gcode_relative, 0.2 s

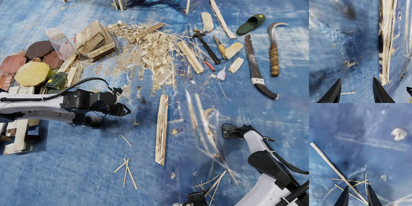R -329 -179 89, -3 0 -100, 97 26 -3, 26. L 58 199 127, 8 -55 -83, -14 -83 53, 45. Camera -82 -2 722, 32 7 -94, 8 -100 -4

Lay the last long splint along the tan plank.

T1 G91 G1 X-15.7 Y-11.9 Z-2.5 A0.1 B-0.2 C7.7 S27.2
